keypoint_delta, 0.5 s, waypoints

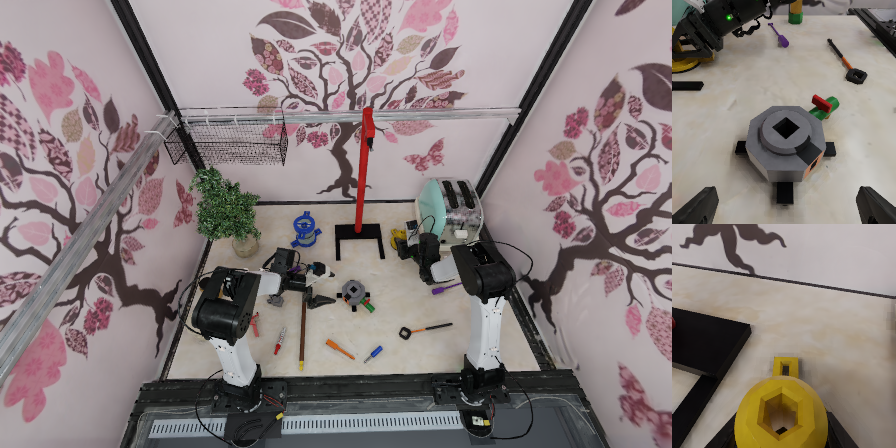R 253 856 645, -27 39 88, 96 1 30, 45. L -25 819 417, 93 37 3, 3 1 -100, 87. Camera 894, -1 76 65, 100 1 0

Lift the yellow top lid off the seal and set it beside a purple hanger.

R500500500543501513459500487 L500500500500500495500500504
